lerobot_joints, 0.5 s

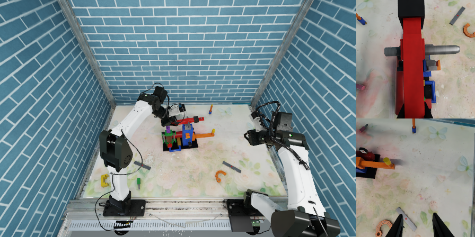R joints -13 60 65 -58 -18 -20, 276 -314 253, 61 16 -77, 22 -97 -2, 35. L joints -23 112 111 -67 31 54, 377 50 225, 8 -60 -80, -99 -12 -1, 18. Camera -123 35 861, 64 0 -77, 0 -100 -1
{"right_j1.pos": -13.3, "right_j2.pos": 60.4, "right_j3.pos": 65.4, "right_j4.pos": -58.2, "right_j5.pos": -18.0, "right_j6.pos": -19.8, "right_grip.pos": 37, "left_j1.pos": -22.9, "left_j2.pos": 112.3, "left_j3.pos": 110.9, "left_j4.pos": -67.1, "left_j5.pos": 31.1, "left_j6.pos": 54.4, "left_grip.pos": 19}

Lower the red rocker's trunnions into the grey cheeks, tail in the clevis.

{"right_j1.pos": -14.9, "right_j2.pos": 61.7, "right_j3.pos": 68.0, "right_j4.pos": -61.3, "right_j5.pos": -17.9, "right_j6.pos": -22.6, "right_grip.pos": 37, "left_j1.pos": -22.9, "left_j2.pos": 111.9, "left_j3.pos": 110.3, "left_j4.pos": -67.3, "left_j5.pos": 31.8, "left_j6.pos": 54.0, "left_grip.pos": 0}
